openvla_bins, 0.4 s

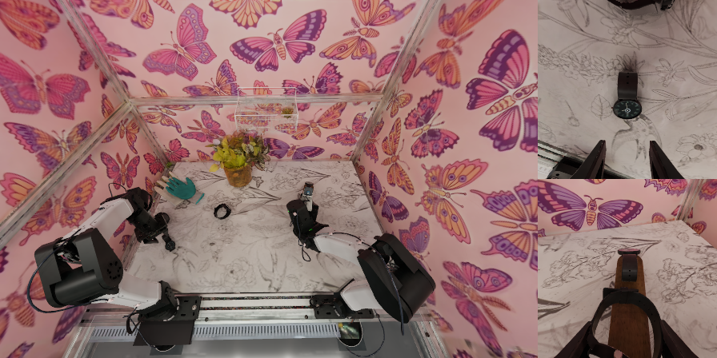R 160 105 779, 25 -40 88, 96 19 -19, 58. L -441 239 730, 5 68 73, 77 -50 41, 41. Camera 798, -1 -64 -77

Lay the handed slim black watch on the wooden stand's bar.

132 129 139 128 128 128 128 120 132 146 126 129 127 97
